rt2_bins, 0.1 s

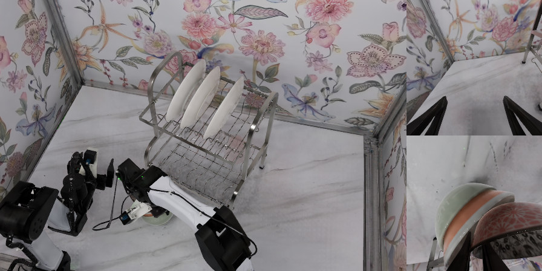R 281 88 93, 37 0 -93, 63 74 24, 16. L 363 323 112, 98 13 -16, 10 -98 -18, 94. Camera -251 -175 1204, 58 14 -80, 24 -97 0

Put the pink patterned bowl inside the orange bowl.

0 123 116 131 135 128 121 209 128 128 128 128 128 128 0
